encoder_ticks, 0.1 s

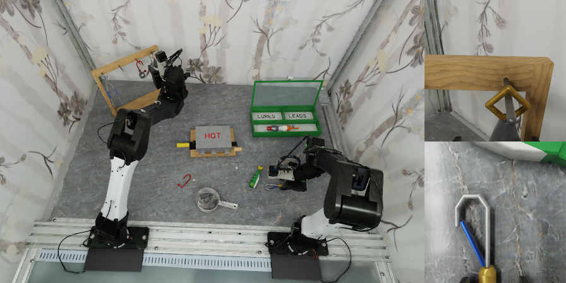R joints -11 88 40 -45 -22 -99, 218 -284 17, 3 37 -93, 100 -5 1, 35. L joints -20 135 101 38 -59 1, 619 235 227, 78 62 4, 62 -78 1, 48. Camera -149 -6 903, 53 0 -85, 3 -100 1
1922,3049,2507,1542,1802,921,35,1816,3585,3201,2477,1379,2059,48

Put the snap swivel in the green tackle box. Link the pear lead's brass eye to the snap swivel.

1926,3051,2493,1559,1803,931,36,1818,3594,3218,2467,1393,2061,48
